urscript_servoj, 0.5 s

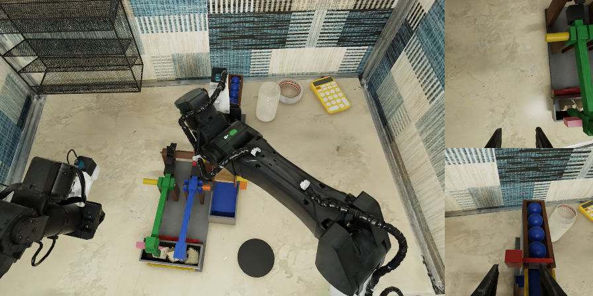R joints 40 110 97 -28 40 29, 468 -60 231, 85 -14 -51, -15 -99 1, 44. L joints -20 64 64 -69 -2 -4, 228 231 186, 33 -9 -94, -26 -96 0, 36. Camera 19 -46 827, 49 -2 -87, -5 -100 -1
servoj([0.6936, 1.9176, 1.6914, -0.4869, 0.7008, 0.5110]) # right
rq_move(137) # right
servoj([-0.3415, 1.1235, 1.1114, -1.1975, -0.0266, -0.0697]) # left
rq_move(157) # left

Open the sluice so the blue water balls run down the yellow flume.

servoj([0.6827, 1.9508, 1.7173, -0.4569, 0.6885, 0.5041]) # right
rq_move(135) # right
rq_move(158) # left
